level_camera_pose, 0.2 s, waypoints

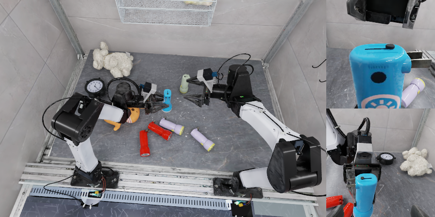R 99 579 423, -96 17 22, 21 -9 97, 73. L 16 669 418, 100 0 -2, -2 -5 -100, 37. Camera 840, 0 87 50, 100 -1 0
R525645356404517522521491597073 L504667355600500498498495400037

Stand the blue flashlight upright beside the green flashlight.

R524649352403521511512500599074 L505667353600497494494499400000
